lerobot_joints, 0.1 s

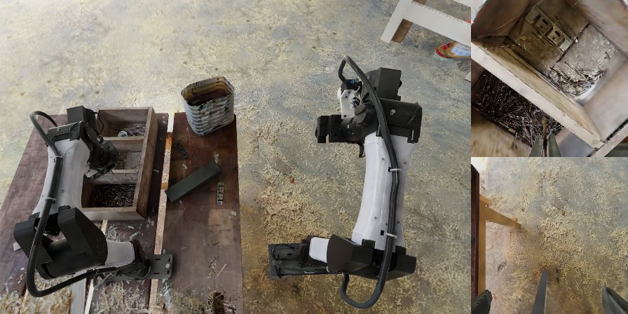R joints -14 78 99 -83 -6 -11, 279 -308 301, 48 0 -88, -2 -100 -1, 92. L joints 15 83 71 -67 -4 -22, 272 346 146, 16 13 -98, 61 -79 0, 3. Camera -90 -29 866, 47 -2 -88, -4 -100 0
{"right_j1.pos": -13.8, "right_j2.pos": 78.0, "right_j3.pos": 98.7, "right_j4.pos": -83.4, "right_j5.pos": -6.3, "right_j6.pos": -10.9, "right_grip.pos": 100, "left_j1.pos": 14.7, "left_j2.pos": 82.7, "left_j3.pos": 70.9, "left_j4.pos": -67.4, "left_j5.pos": -4.3, "left_j6.pos": -22.1, "left_grip.pos": 3}

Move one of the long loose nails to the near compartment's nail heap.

{"right_j1.pos": -13.8, "right_j2.pos": 78.0, "right_j3.pos": 98.7, "right_j4.pos": -83.4, "right_j5.pos": -6.3, "right_j6.pos": -10.9, "right_grip.pos": 100, "left_j1.pos": 17.2, "left_j2.pos": 77.6, "left_j3.pos": 68.2, "left_j4.pos": -67.8, "left_j5.pos": -0.9, "left_j6.pos": -3.5, "left_grip.pos": 0}
